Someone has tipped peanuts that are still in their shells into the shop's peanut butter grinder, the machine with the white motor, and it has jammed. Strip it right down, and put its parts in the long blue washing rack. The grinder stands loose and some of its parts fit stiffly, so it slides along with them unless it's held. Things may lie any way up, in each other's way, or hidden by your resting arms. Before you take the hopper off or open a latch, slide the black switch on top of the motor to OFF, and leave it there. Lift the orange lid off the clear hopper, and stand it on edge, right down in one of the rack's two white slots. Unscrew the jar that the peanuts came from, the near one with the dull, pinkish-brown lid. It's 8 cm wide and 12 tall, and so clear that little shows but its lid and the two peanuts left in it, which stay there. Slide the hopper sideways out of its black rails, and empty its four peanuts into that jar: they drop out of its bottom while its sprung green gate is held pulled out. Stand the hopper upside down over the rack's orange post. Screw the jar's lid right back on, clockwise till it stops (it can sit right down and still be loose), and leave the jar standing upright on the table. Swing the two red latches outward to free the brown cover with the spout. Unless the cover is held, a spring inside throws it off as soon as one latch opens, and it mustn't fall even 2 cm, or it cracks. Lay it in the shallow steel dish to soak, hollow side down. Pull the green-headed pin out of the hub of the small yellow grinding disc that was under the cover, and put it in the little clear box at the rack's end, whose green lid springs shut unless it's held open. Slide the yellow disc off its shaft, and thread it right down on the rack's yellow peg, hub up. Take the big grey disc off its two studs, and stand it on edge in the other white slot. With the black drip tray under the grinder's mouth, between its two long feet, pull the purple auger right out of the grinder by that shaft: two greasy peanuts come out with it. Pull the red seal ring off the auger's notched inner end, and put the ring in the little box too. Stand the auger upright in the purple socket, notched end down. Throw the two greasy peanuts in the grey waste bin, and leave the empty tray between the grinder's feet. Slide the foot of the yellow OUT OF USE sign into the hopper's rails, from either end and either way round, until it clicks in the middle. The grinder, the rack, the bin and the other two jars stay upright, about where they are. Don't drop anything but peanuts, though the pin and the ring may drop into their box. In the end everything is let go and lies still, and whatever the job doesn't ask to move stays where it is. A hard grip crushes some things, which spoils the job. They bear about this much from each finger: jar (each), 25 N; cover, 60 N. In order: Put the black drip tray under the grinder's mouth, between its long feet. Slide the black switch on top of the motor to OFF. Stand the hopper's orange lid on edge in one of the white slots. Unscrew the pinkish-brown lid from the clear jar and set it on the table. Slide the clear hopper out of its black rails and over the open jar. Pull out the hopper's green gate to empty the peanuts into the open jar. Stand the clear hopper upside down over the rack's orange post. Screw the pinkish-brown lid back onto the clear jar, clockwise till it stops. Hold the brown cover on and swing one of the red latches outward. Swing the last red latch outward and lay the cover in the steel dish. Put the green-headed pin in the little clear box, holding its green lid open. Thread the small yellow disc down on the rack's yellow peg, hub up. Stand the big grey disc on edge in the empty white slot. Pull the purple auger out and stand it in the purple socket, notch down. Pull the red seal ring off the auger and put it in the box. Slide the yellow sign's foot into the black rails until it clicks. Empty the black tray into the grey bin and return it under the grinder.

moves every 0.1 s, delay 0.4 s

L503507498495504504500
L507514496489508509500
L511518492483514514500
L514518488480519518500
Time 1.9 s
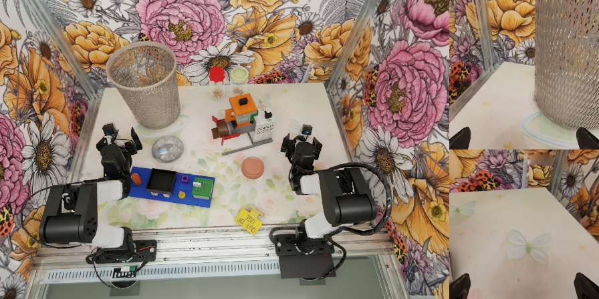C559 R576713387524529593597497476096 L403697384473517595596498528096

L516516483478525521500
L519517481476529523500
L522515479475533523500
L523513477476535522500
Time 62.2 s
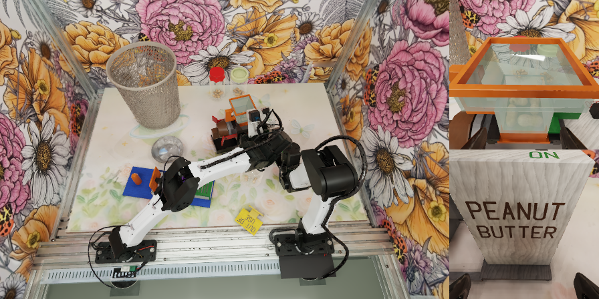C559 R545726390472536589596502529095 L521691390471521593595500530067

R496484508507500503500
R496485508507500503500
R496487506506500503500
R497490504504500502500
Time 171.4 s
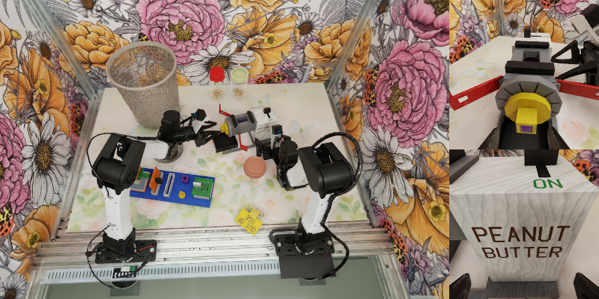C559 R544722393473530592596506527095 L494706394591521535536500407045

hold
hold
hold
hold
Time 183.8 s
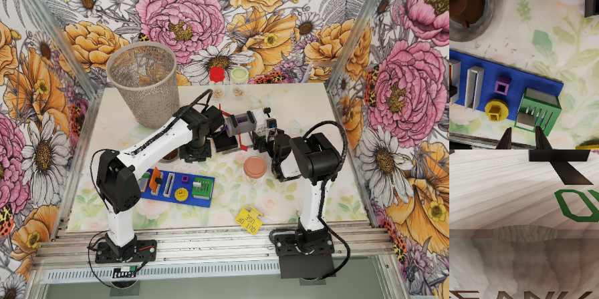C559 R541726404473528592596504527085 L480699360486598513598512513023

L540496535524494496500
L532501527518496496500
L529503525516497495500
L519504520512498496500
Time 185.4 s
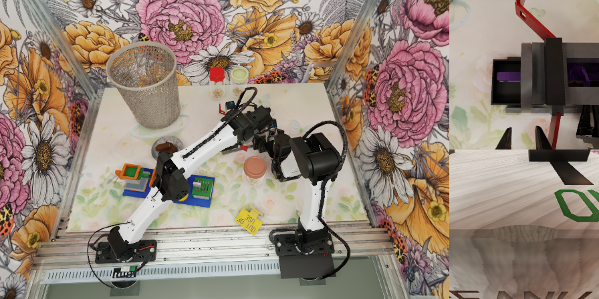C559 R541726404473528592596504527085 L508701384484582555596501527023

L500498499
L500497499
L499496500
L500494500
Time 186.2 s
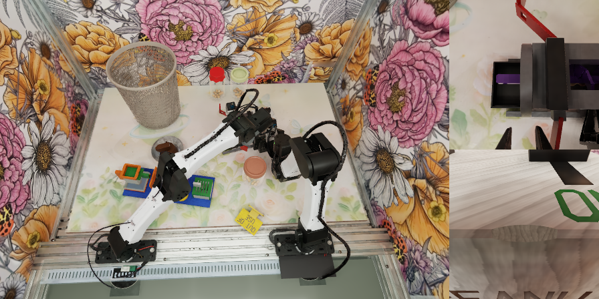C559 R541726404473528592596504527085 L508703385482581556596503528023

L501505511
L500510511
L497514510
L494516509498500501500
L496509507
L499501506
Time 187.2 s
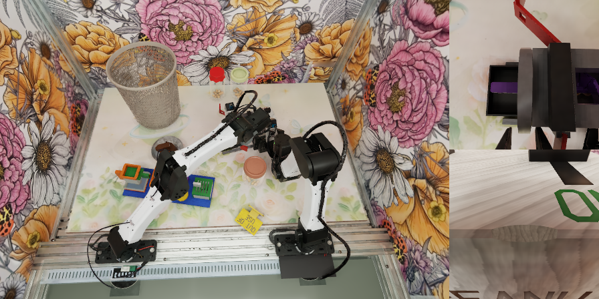C559 R541726404473528592596504527085 L508706387483581557596501528023

L499502502
L499502501
hold
hold
hold
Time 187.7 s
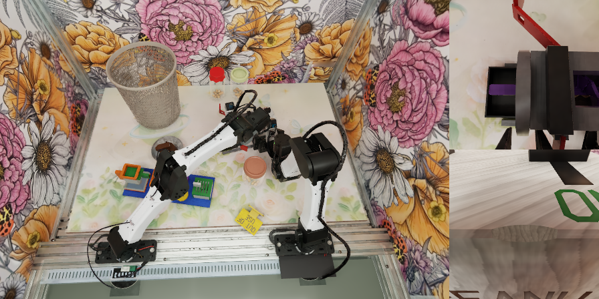C559 R541726404473528592596504527085 L508706388483580557596501528023

hold
hold
L500501500500500500491
L500501500500500500491
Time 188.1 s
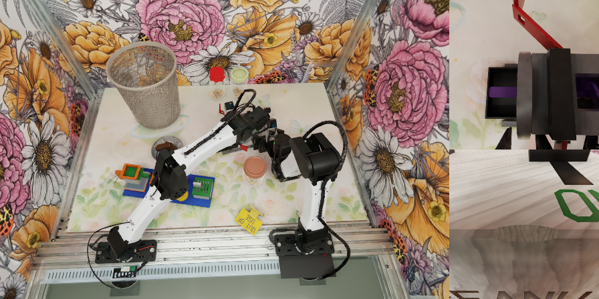C559 R541726404473528592596504527085 L508706388484581556596500528023

L500501499500500500487
L500500499500500500489
L500499500500500500491
L500499500500500500495
L500499500500500500495
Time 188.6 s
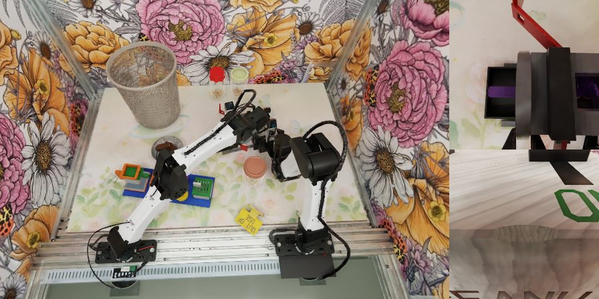C559 R541726404473528592596504527085 L508707388483581556596501528010

L499499500500500500495
L498498500501500499491
L496499499
L494499499
L493498500
L493498500
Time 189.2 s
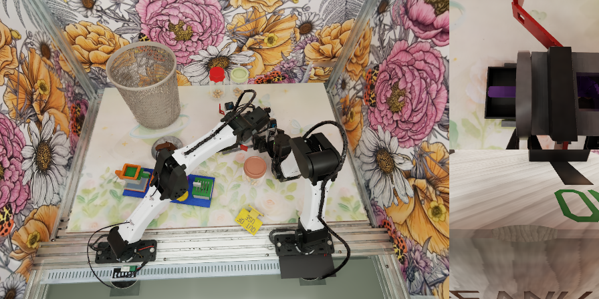C559 R541726404473528592596504527085 L508707388484581556596500528009

L489498499501501499491
L485498499
L474496494500503498491
L468493491498504498491
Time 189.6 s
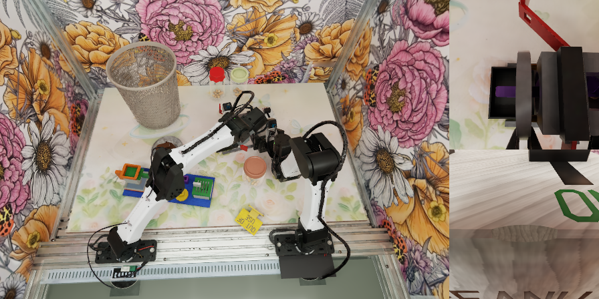C559 R541726404473528592596504527085 L506707388484581556596500528009

L458492476492508500492
L453491464486512501492
L449491452482516503492
L447491446479519503492
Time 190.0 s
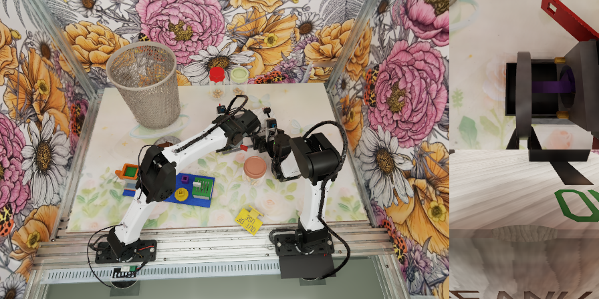C559 R541726404473528592596504527085 L496708383483583553597503526009

L447493442478520503492
L447495439477521503492
L449498439477520501492
L451500440478519500492
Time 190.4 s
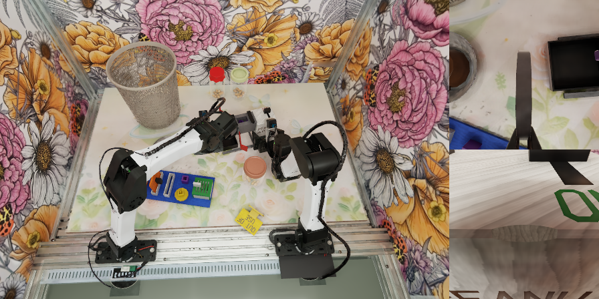C559 R541726404473528592596504527085 L481704372487589544599506516009

L456504447481516498492
L462508453484514497492
L471516465487510496492
L478523474490507496492
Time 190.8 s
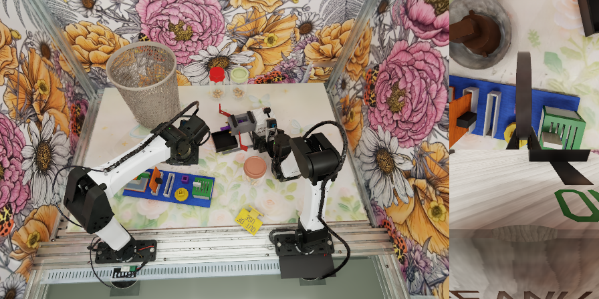C559 R541726404473528592596504527085 L464699355494596528600507498009

L487526486493504498492
L494526495496502499492
L499522501
L499519501499500499491
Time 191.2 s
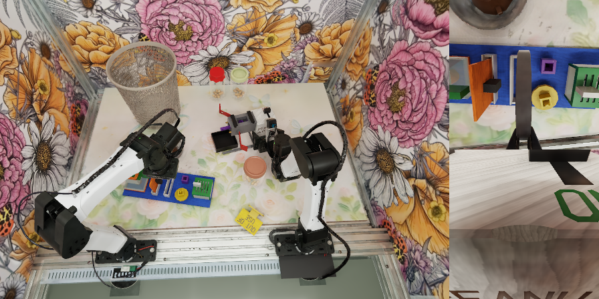C559 R541726404473528592596504527085 L450701340501599514599501486009

L500513501
L501507502
L502503503
L502503502
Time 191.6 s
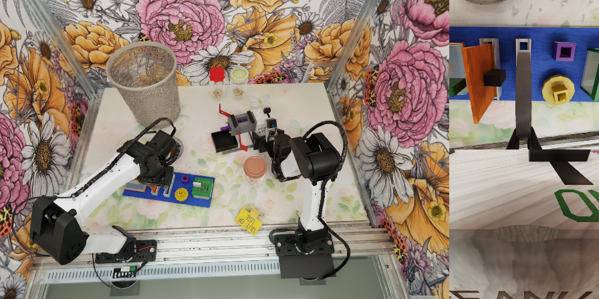C559 R541726404473528592596504527085 L447708338501599511599501485009

L501503501
L501503500
L501503500
L500503500
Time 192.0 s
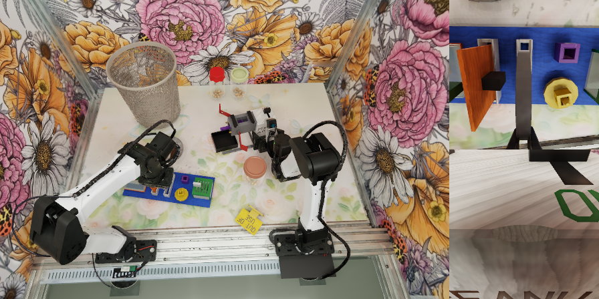C559 R541726404473528592596504527085 L447709338501599511599500485009

L500503500
L500503499
L500502499
hold
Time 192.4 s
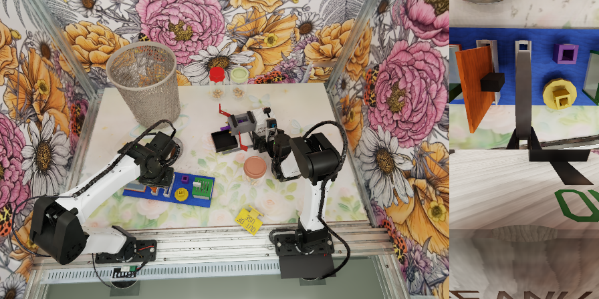C559 R541726404473528592596504527085 L447709338502599511599500485009

hold
hold
hold
hold
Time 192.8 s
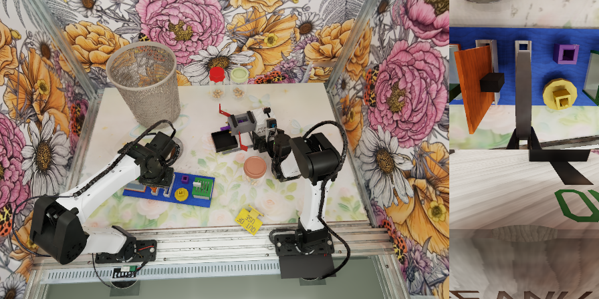C559 R541726404473528592596504527085 L447710338502599511599500485009

L500503501
L501506502501501500491
L500508501
L499509500
L496507502
L494504503
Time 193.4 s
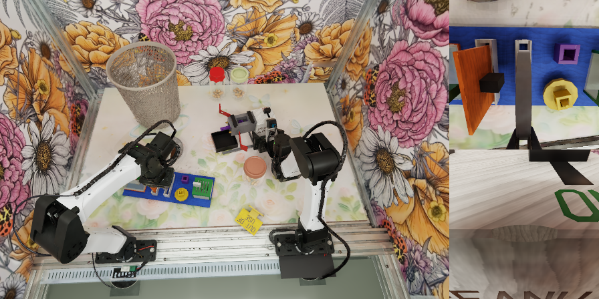C559 R541726404473528592596504527085 L447710338502599510599500485009

L495502504
L495502505
L498504503
L500506502
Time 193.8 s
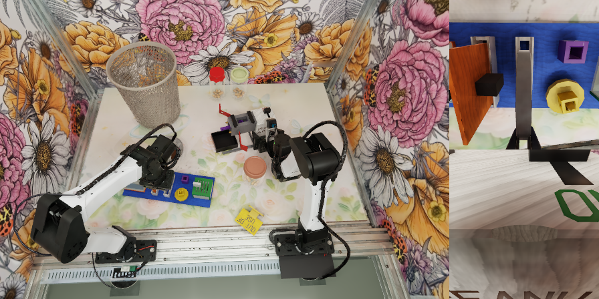C559 R541726404473528592596504527085 L447714337502600509599500485009

L501509501
L502510500
L501507500
L501503501
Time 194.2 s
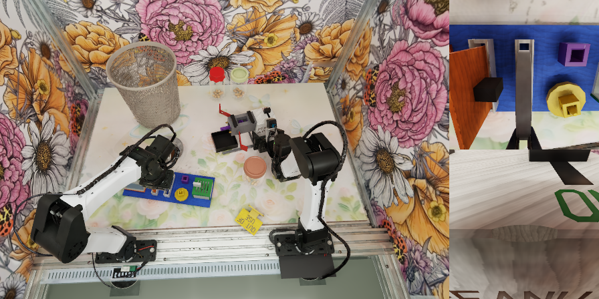C559 R541726404473528592596504527085 L446715338503600509599498484009

L500500503
L500500502
L500500502
hold
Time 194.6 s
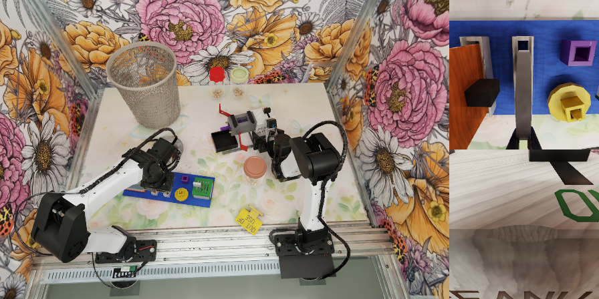C559 R541726404473528592596504527085 L447718337503600509599499484009

hold
hold
hold
hold
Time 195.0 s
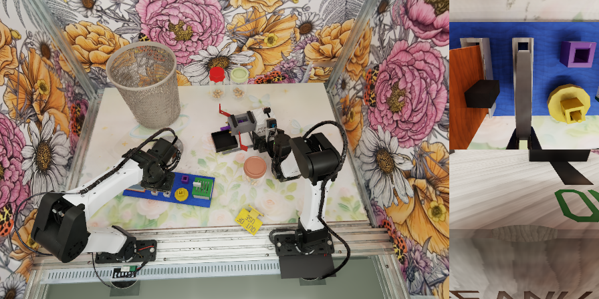C559 R541726404473528592596504527085 L447718337503599510599499484009

hold
hold
hold
L500500499499501501516
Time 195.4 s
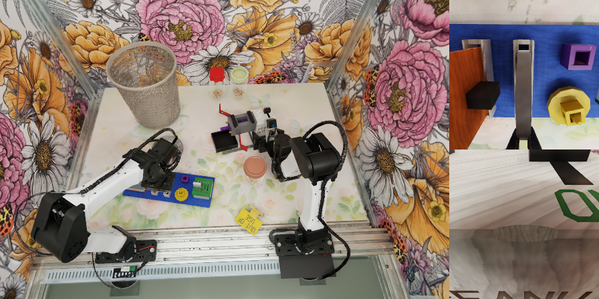C559 R541726404473528592596504527085 L447718338502599511599500485009

L500500500499501500516
L500500500499501500513
hold
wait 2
L498491495498501501500
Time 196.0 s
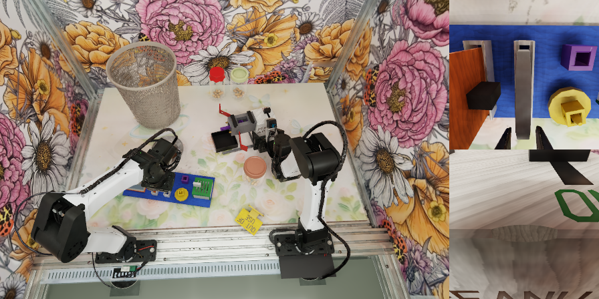C559 R541726404473528592596504527085 L447718338502599511599500485024

L497482490496501501500
L504466497499506497510
L513454505502510493510
L532454528508520483506
L547460546513529476500
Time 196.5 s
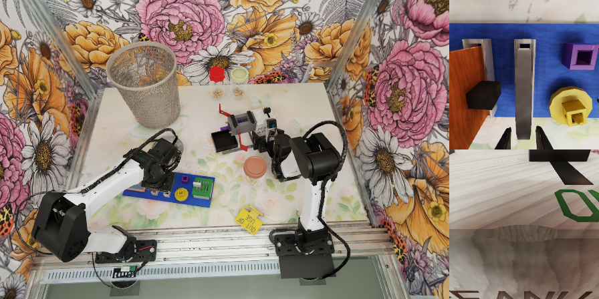C559 R541726404473528592596504527085 L447717337501600510599501485024

L554473557516535474500
L558482563518537474500
L560484564522539474500
L560481566525538474500
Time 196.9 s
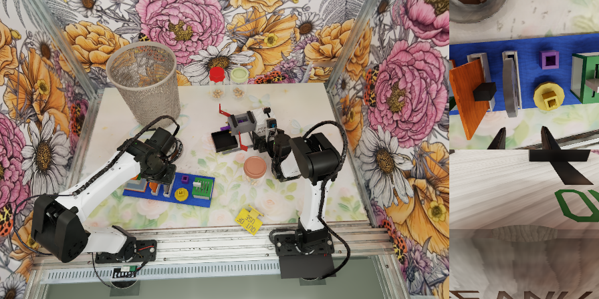C559 R541726404473528592596504527085 L452705342510599514596494474033

L559479565529538475500
L558479565531537476500
L556481560531534477500
L553482557531531478500
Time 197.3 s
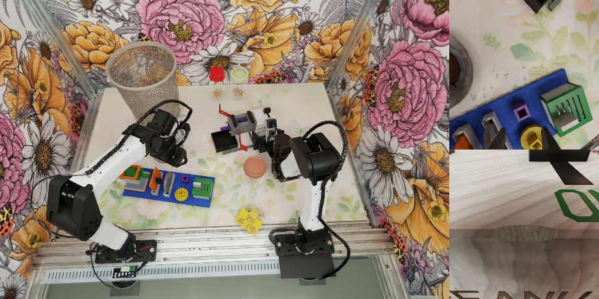C559 R541726404473528592596504527085 L467704362538590519578479440033

L550484549528527481500
L547485544526524482500
L543487535522519485500
L539491527518516487500
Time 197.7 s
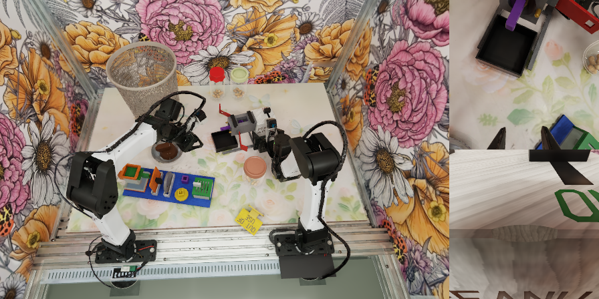C559 R541726404473528592596504527085 L481704380560577522552484416033

L531493518513511490500
L527493512509509492500
L520490506507507493500
L515488505506506494500
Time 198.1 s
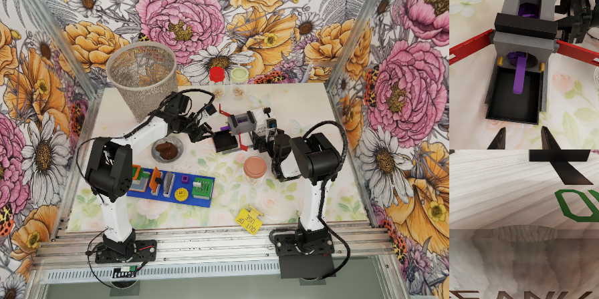C559 R541726404473528592596504527085 L490706391570567523537494407033

L511487503505504494500
L510488503504504495500
L510489502504504495500
L509489502504504495500
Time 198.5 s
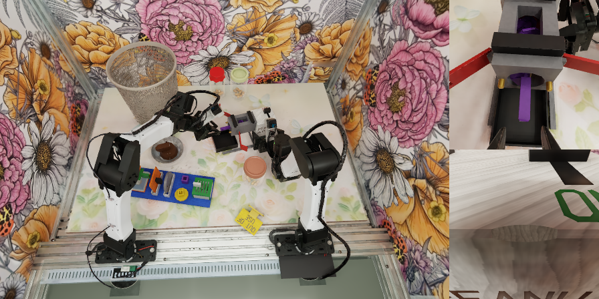C559 R541726404473528592596504527085 L494708394574564523531498405033

L508491502503503496500
L506494501502502497500
L504497501
hold
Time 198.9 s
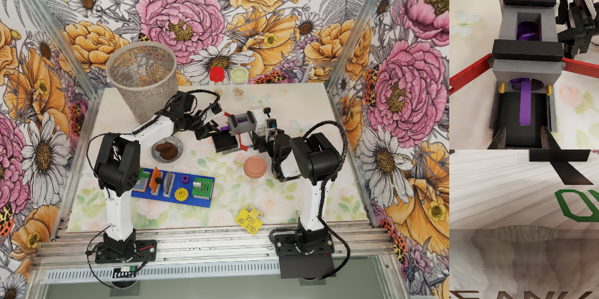C559 R541726404473528592596504527085 L495707395575562523530499405033

hold
hold
hold
hold
